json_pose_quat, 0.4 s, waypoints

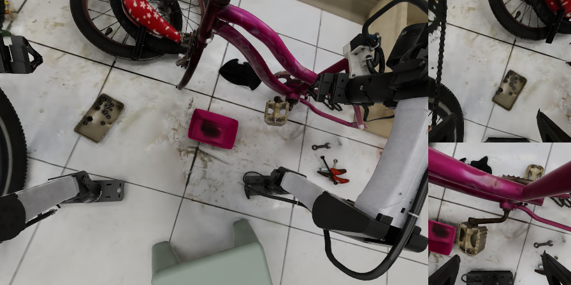R 237 -367 296, 43 0 -90, -3 -100 -2, 92. L 272 355 320, 48 0 -87, 1 -100 0, 92. Camera 3 0 721, 22 -14 -97, -3 -99 13
{"right": {"position": [0.237, -0.367, 0.296], "rotation": [0.006, -0.975, 0.018, -0.221], "gripper": 0.092}, "left": {"position": [0.272, 0.355, 0.320], "rotation": [0.000, -0.968, -0.006, -0.250], "gripper": 0.092}}

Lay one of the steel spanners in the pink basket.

{"right": {"position": [0.185, -0.389, 0.281], "rotation": [-0.024, -0.966, -0.039, -0.253]}}
